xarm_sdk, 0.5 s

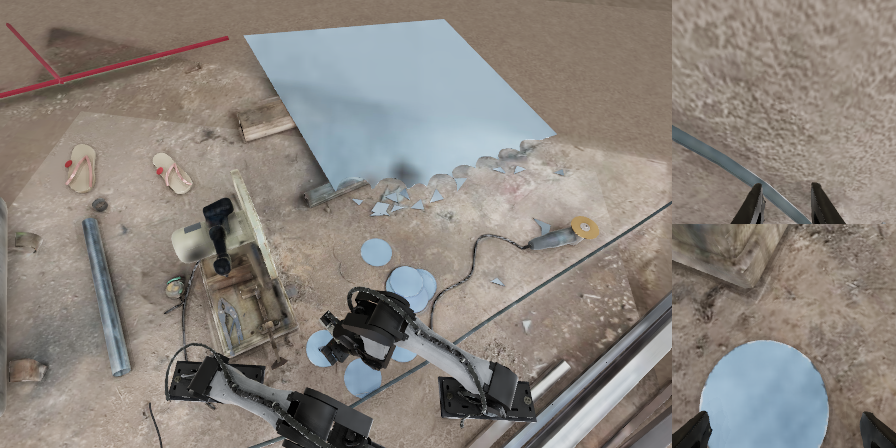R 178 55 54, 30 55 -78, 78 -61 -13, 93. L -102 15 71, 1 2 -100, -95 32 0, 31. Camera -111 44 1224, 52 1 -85, 5 -100 2
right.set_servo_cartesian([177.8, 55.1, 54.3, -170.3, -38.0, 45.8])
right.set_gripper_position(850)
left.set_servo_cartesian([-102.4, 14.9, 71.2, 180.0, 1.0, -108.7])
left.set_gripper_position(284)

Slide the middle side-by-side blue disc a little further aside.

right.set_servo_cartesian([180.7, 57.2, 24.7, -169.8, -38.3, 48.8])
left.set_servo_cartesian([-102.3, 15.0, 71.1, 180.0, 1.0, -108.7])
left.set_gripper_position(290)
